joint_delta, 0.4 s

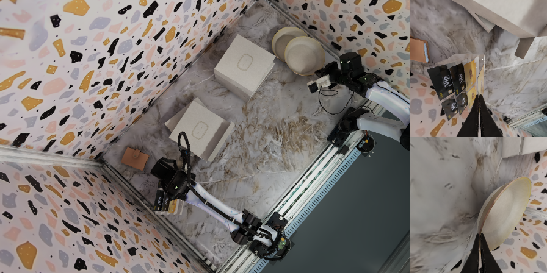R joints -24 60 29 -22 -5 -98, 254 -405 78, 59 -17 -79, 76 -21 62, 4. L joints 5 127 126 -85 -2 64, 434 348 144, 6 2 -100, -86 -51 -7, 1. Camera 367 282 1164, 10 -13 -99, -79 -62 0

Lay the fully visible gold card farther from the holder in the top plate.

R495495496504493496521 L500501492506500499499
